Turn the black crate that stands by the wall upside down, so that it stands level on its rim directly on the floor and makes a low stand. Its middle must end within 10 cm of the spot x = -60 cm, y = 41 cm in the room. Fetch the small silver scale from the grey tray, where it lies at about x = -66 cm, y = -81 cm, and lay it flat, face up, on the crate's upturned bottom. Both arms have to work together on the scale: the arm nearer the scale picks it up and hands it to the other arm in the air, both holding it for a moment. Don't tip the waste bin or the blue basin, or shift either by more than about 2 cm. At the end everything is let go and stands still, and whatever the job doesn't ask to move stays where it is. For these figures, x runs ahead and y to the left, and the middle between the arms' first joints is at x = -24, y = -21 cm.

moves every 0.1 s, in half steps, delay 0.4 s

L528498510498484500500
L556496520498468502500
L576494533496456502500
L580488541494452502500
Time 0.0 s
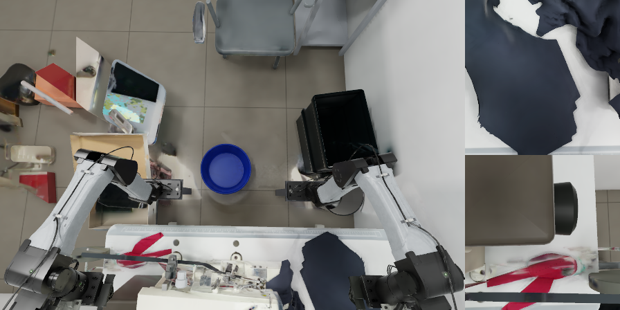C581 R408671187497589454400498503092 L587669188498588453400500504092

L576486547492450500500
L572484550492450500500
L570486554492448500500
L568488556492448500500
L564490560492448500500
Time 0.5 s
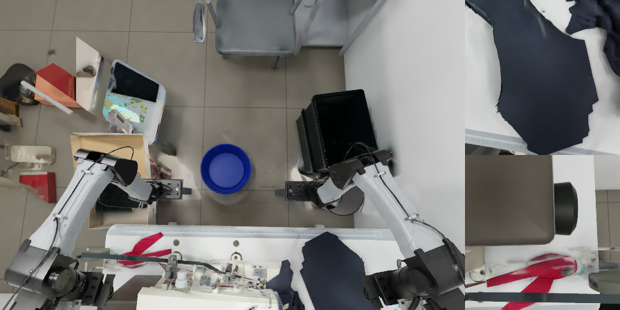C581 R408671187497589454400498503092 L599669192507588454402498482092

L560488562492448500500
L556488564492448500500
L554488564492450498500
L550490566492450498500
L548490568492448498500
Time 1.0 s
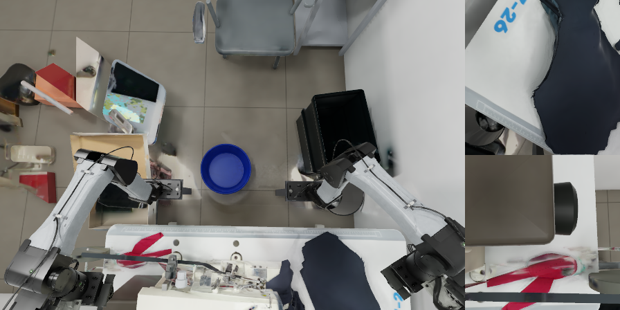C581 R408671187497589454400498503092 L611668201521587456412497453092

L548490570492448498500
L546492570492448498500
L544492570492448498500
L540492570492450496500
L538490572494450496500
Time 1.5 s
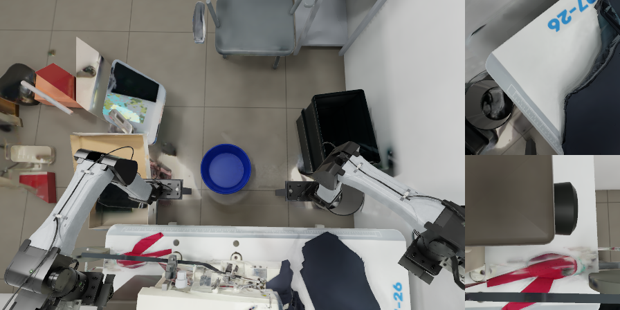C581 R408671187497589454400498503092 L622667214535586462432495427092

L535490574494448496500
L535490576494448494500
L533490578494448494500
L529492580494448494495
L525492580494448496495
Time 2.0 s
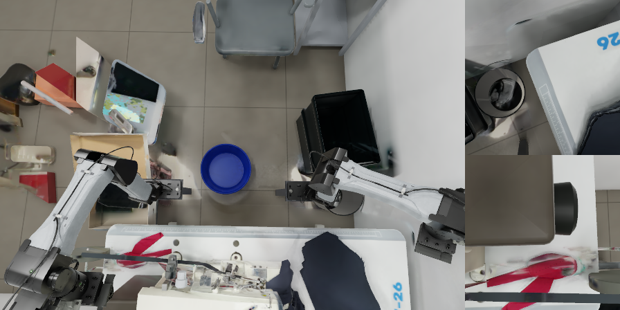C581 R408671187497589454400498503092 L631667228545585474461493408092

L523494582496448496500
L523494582496448496500
L521494584496448496500
L521496586496448496500
L517494588496448496495
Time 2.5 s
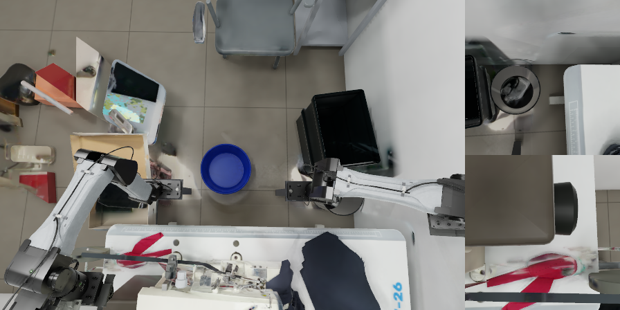C581 R408671187497589454400498503092 L637667245552585490498490401088

L513494588498448496495
L509492590498450494500
L507490592498448492500
L501490596498448494500
L497492596498448494500
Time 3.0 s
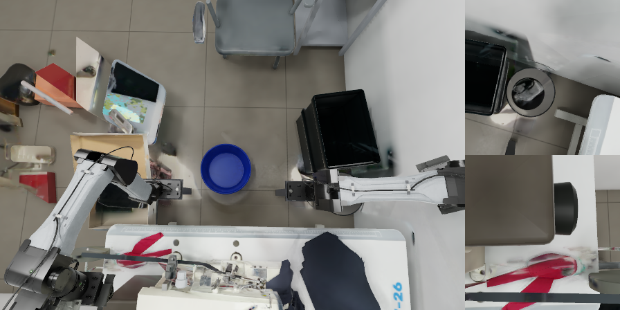C581 R408671187497589454400498503092 L640668261551585507531488406085

L493490596500448494494
L487484594500450492494
L492482566502464492500
L490478568504464490500
L485478576504460490500
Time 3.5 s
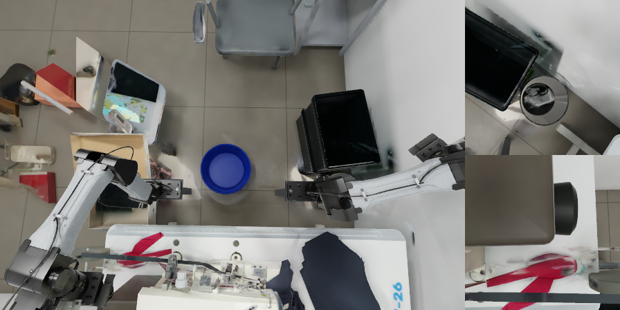C581 R408671187497589454400498503092 L640670277546586520559487420084

L488478566504466490500
L482482566504464492500
L475480574504460492500
L480480566504466492500
L476480568506464492494
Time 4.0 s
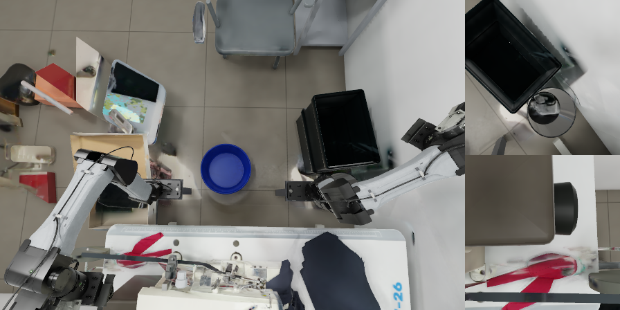C581 R408671187497589454400498503092 L636672293538587531579487441079

L468480572506462492494
L470478564506466492500
L468480562506466492500
L468480560506466492500
L466480562506466492500
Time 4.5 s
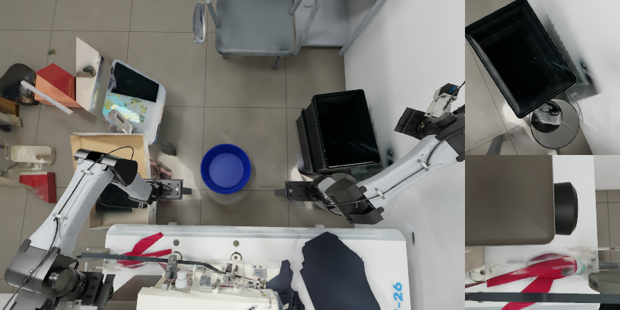C581 R408671187497589454400498503092 L631673304530588538590486459075

L478478546508476494500
L480478538508480494500
L480476536508480494500
L478476538508480494500
L482478534508482494500
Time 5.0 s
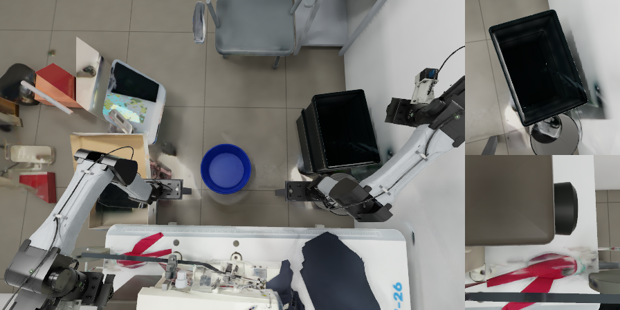C581 R408671187497589454400498503092 L624674314522588542597485479073

L484480530508484494500
L486478530508484494495
L484480528508484494500
L486480528508486496500
L486480526508488496500
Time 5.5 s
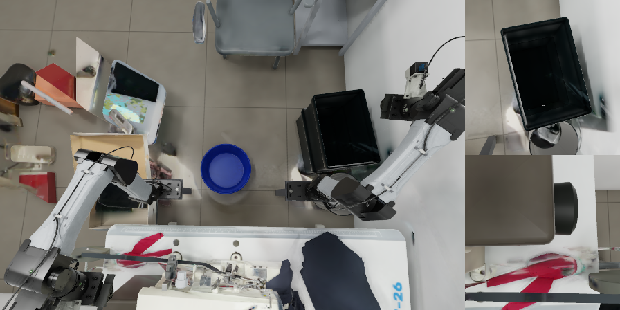C581 R408671187497589454400498503092 L620674318518588544598485489073

L492480522508490496500
L494478520508492496500
L498478518508494496500
L498478516510494496500
L498478516510494496500
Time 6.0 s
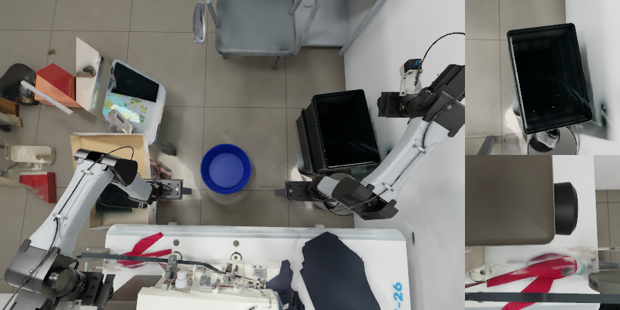C581 R408671187497589454400498503092 L618674321516588545599485494069

L496478516508494496500
L496480510506496496500
L498486508504496498500
L500496504
hold
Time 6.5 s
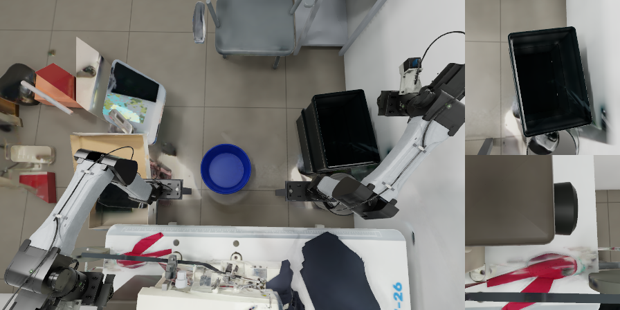C581 R408671187497589454400498503092 L618674322516587547599484496069

hold
hold
hold
L500530502496500500500
L500560506492500502500
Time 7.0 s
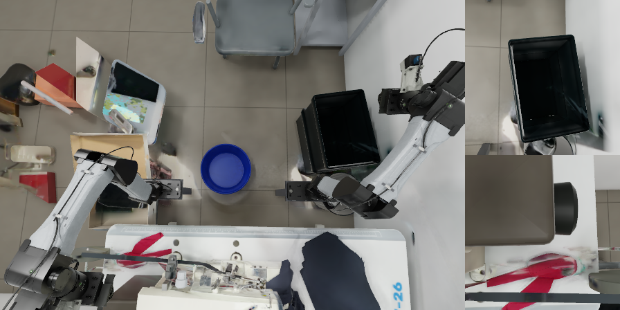C581 R408671187497589454400498503092 L617671323516586549599483498069

L496592502486500504500
L494576492486500504500
L496574490486502502500
L498576492486502502500
L494594492482500504500
L496574488486502502500
L496578490484502502500
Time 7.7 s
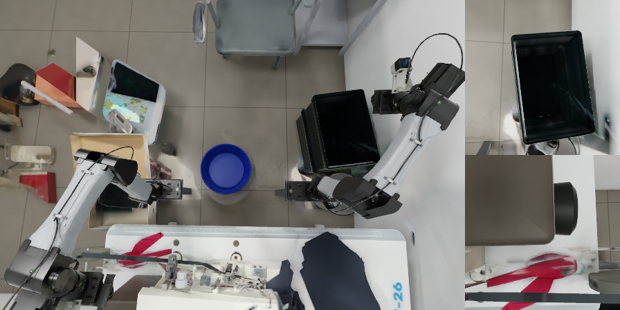C581 R408671187497589454400498503092 L618681326514587547599485500069

L498590492482502502500
L496606494480502504500
L496588488480502504500
L496586486480502506500
L498588490482502504500
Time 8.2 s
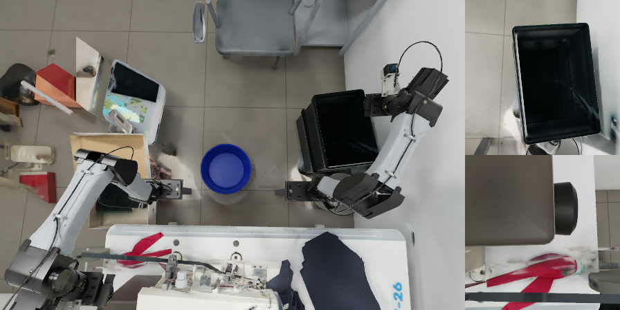C581 R408671187497589454400498503092 L618694328513589543599485502069

L496606492480502504500
L494588484480502504500
L494586484480502504504
L498588488482502502500
L494606488480502504500
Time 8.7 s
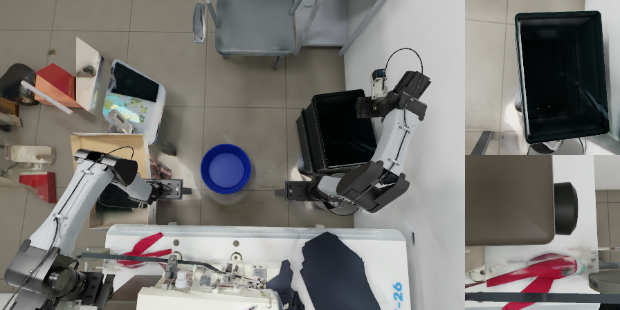C581 R408671187497589454400498503092 L618707330511592538599487504069

L492588478480502506500
L492584478480502504500
L494586486482502502500
L492604486478502504500
L490586476478502506500
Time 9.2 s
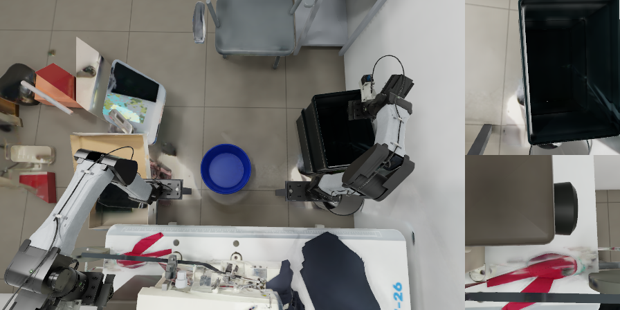C581 R408671187497589454400498503092 L618724332508595530599489506072

L492584476480504504500
L494584482484502502500
L492602482480502504500
L488584472478502504500
L490582472480502504500
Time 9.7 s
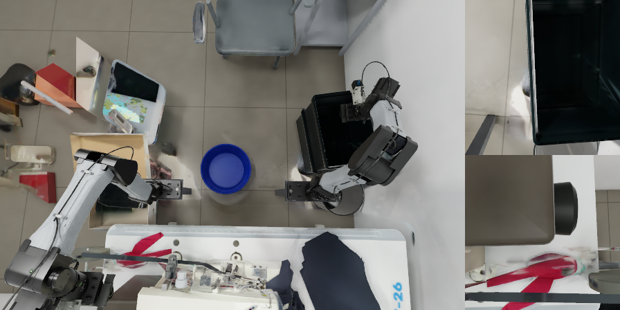C581 R408671187497589454400498503092 L618738333506597524599492508072

L492584480482502502500
L492600480480502504500
L490578476480502502500
L494570482484504500500
L500570494488502498500
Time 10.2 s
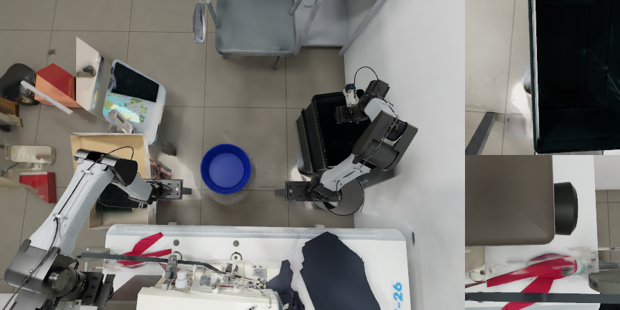C581 R408671187497589454400498503092 L618751335504598519599494510072

L500588494484502500500
L500568490486504500500
L500564492488504500505
L504568500490504498505
L504584500486502500500
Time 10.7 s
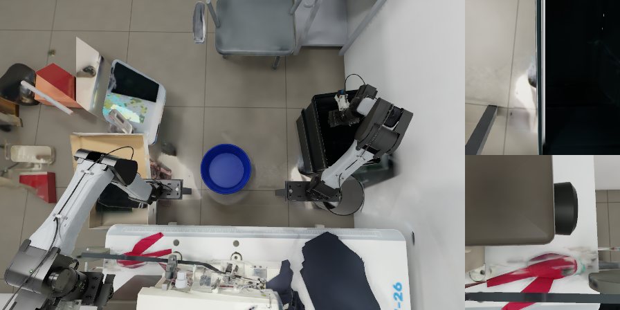C581 R408671187497589454400498503092 L617769335501599510599497512072

L498566488486504500500
L498566488488504500500
L502570494490504498500
L502582494490502498500
L496568484488502498500
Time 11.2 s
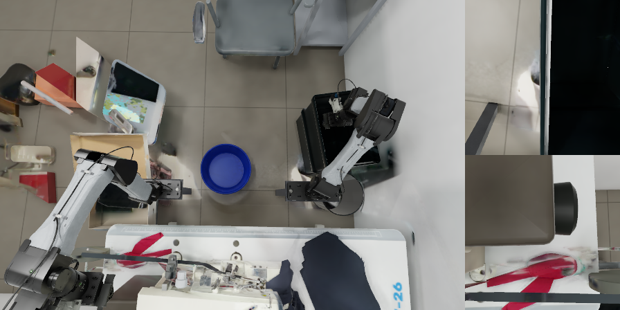C581 R408671187497589454400498503092 L617782336500600505599500513076

L496556482490504498500
L500548490494504496500
L502546490496504498500
L498542482492504498500
L498536480492504498500
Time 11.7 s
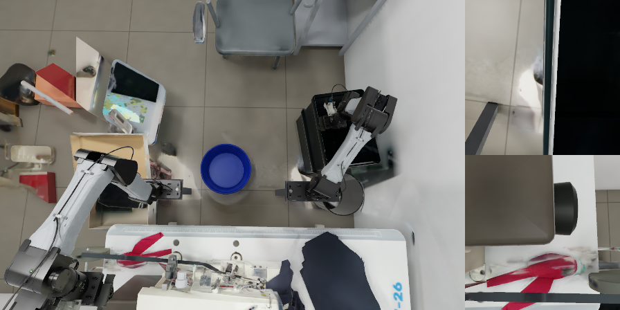C581 R408671187497589454400498503092 L617798336498600500599502513076

L500530484494504498500
L500526484494504498500
L498526484494504498500
L498526482494504498500
L498526482494504498500
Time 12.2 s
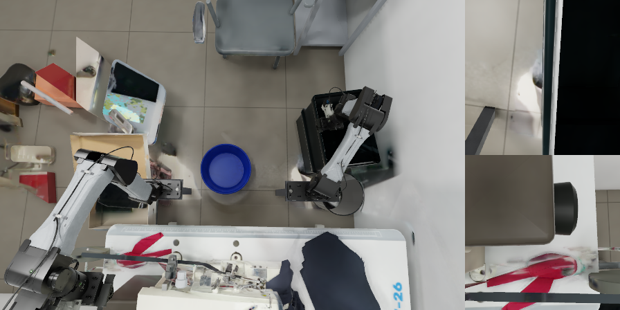C581 R408671187497589454400498503092 L617805337499600500599501513076

L498522482494504498500
L498516482494504498500
L498510482494504498500
L500508484494504498500
L500508482494504498500
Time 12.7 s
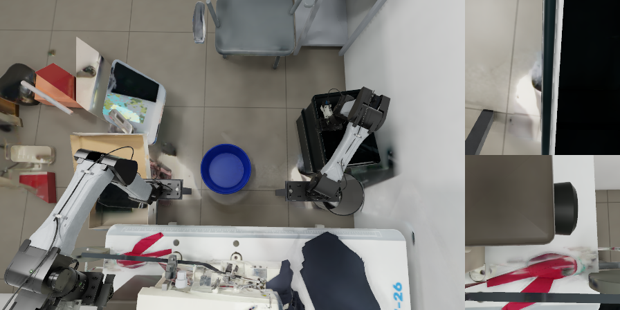C581 R408671187497589454400498503092 L617809337499600500599501513076

L500508482494504498500
L498508482494504498500
L498506486
L498504488
L496502492
L494502492
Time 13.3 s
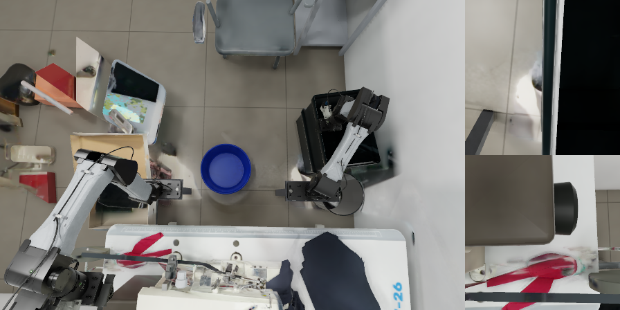C581 R408671187497589454400498503092 L617809337499600500599501513076

L494502492
L494502492
L496502494
hold
hold
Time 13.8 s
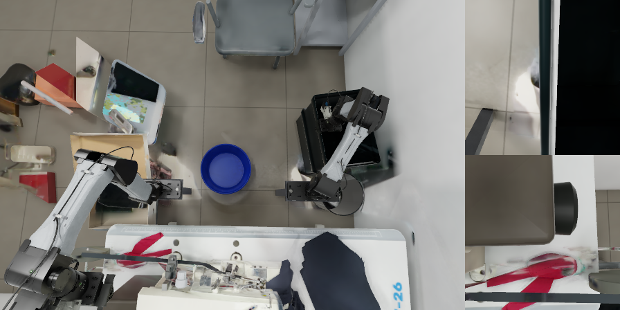C581 R408671187497589454400498503092 L617810336500600498599500511076

hold
L502516500
L504530500
L508540504500500500493
L516540516504498498493
L522536526508498496489
L522534526508500496492
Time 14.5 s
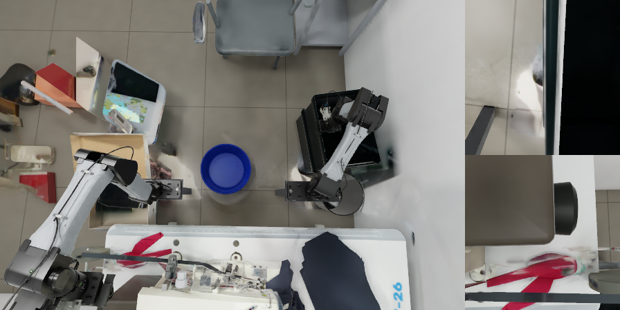C581 R408671187497589454400498503092 L616811334499600497599501511076

L520532520506500498488
L518528518504500498491
L518524518504500498495
L520512520506500498500
L520508520506500498491
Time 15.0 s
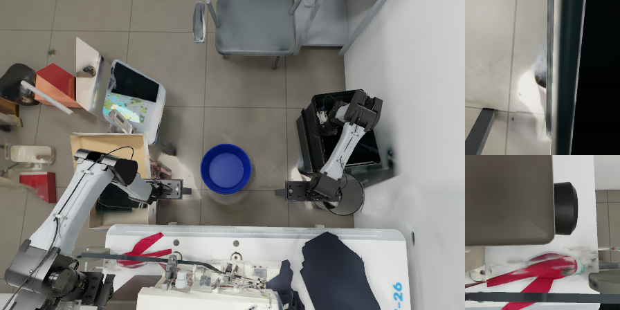C581 R408671187497589454400498503092 L616821333499600496599502511061

L520508520506498496491
L518512522506498496495
L518514518506498498500
L518514518506500498500
L518506518506500498500
